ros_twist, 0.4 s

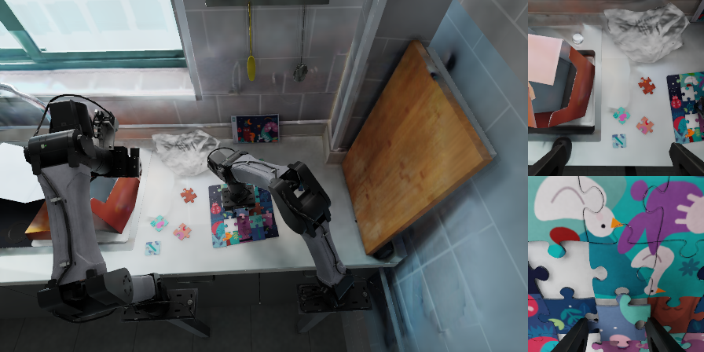R 290 19 20, -1 -1 -100, 11 -99 1, 52. L 272 301 313, 49 2 -87, 1 -100 -2, 92. Camera -163 -34 919, 54 -3 -84, -4 -100 1

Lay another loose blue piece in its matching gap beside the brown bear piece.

right_twist: {linear: {x: -0.001, y: 0.006, z: -0.026}, angular: {x: 0.00, y: 0.00, z: 0.00}}
right_gripper: {position: 0.047}
left_twist: {linear: {x: 0.000, y: 0.000, z: 0.000}, angular: {x: 0.00, y: 0.00, z: 0.00}}
left_gripper: {position: 0.092}
